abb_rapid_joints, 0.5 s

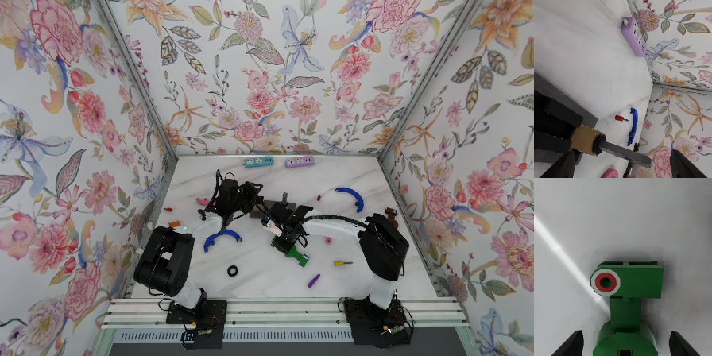R joints 52 108 74 -46 0 -3, 232 -3 42, 10 14 -99, 82 -58 0, 61. L joints -19 91 47 16 21 -78, 401 102 147, 67 -61 -43, 30 -31 90, 68. Camera -128 70 892, 63 -1 -77, -1 -100 0
T_ROB_R: MoveAbsJ [52.2,107.7,74.2,-46.3,-0.5,-2.6], vmax, fine, tool0;
T_ROB_R: g_MoveTo 61.0;
T_ROB_L: MoveAbsJ [-19.4,91.0,47.0,15.7,20.6,-78.1], vmax, fine, tool0;
T_ROB_L: g_MoveTo 67.6;

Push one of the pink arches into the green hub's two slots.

T_ROB_R: MoveAbsJ [51.1,106.3,77.1,-51.2,0.0,-9.8], vmax, fine, tool0;
T_ROB_R: g_MoveTo 39.5;
